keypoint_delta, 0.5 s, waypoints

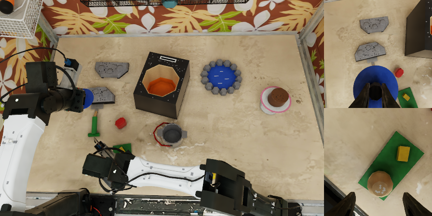R -183 809 127, -22 96 20, 71 1 70, 72. L -298 651 334, 9 84 53, 98 3 -21, 20. Camera 866, -5 91 40, 100 5 0

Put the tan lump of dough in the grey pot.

R492529506506504494513500499 L500500500480499504520500496
